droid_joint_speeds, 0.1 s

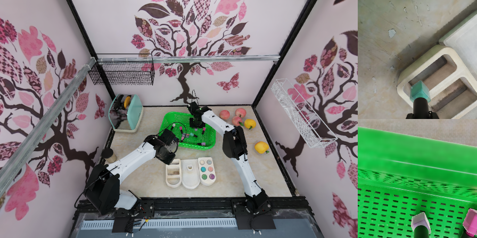R joints 29 142 129 -60 10 28, 496 -57 60, 34 0 -94, -1 -100 0, 30. L joints -36 82 59 -53 3 2, 229 128 108, 18 -18 -97, -60 -80 4, 14. Camera -132 65 887, 64 0 -76, -1 -100 -1

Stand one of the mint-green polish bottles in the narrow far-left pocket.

[0.00, -0.01, -0.03, 0.02, 0.00, 0.00, 0.69, 0.00, 0.15, 0.02, 0.07, -0.01, 0.00, 1.00]
